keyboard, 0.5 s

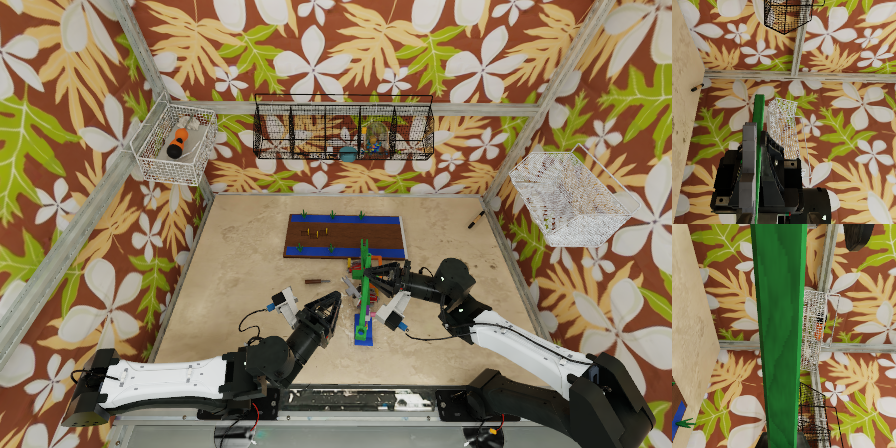R 82 609 342, -96 1 27, -1 -100 -2, 10. L 5 592 269, 59 -4 81, -5 -100 -1, 26. Camera 874, 1 78 63, 100 -1 0

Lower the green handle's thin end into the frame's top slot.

R> x10 L> a9 r3 s10
